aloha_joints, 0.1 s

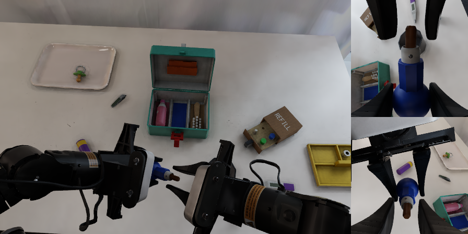R joints 61 60 -39 -14 13 -1, 133 10 255, 37 78 -50, 93 -30 23, 26. L joints -46 58 -38 -34 36 86, 162 60 210, 27 -65 -71, -88 14 -46, 37. Camera 6 10 693, 50 2 -87, 5 -100 1
[-0.803, 1.006, -0.661, -0.586, 0.621, 1.494, 0.37, 1.073, 1.043, -0.684, -0.237, 0.234, -0.009, 0.26]

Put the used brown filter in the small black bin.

[-0.803, 1.006, -0.661, -0.586, 0.621, 1.494, 0.00, 1.074, 1.053, -0.672, -0.268, 0.228, 0.028, 0.25]
